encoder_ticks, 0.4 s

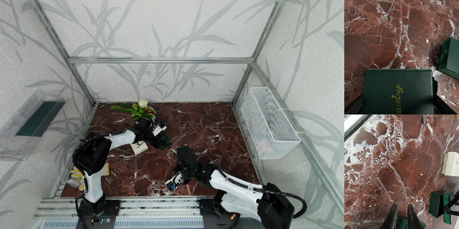R joints 49 60 27 -19 -11 -81, 154 -77 77, 24 58 -78, 64 51 58, 17. L joints -29 113 69 -9 27 15, 372 1 55, 23 -67 -71, -84 -51 21, 85. Camera -115 -59 905, 63 -1 -77, -1 -100 0
2610,2732,2357,1836,1927,1126,17,1716,3336,2831,1948,2357,2219,85

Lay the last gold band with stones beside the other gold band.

2365,2796,2449,1733,1772,896,56,1694,3346,2850,1934,2306,2215,82
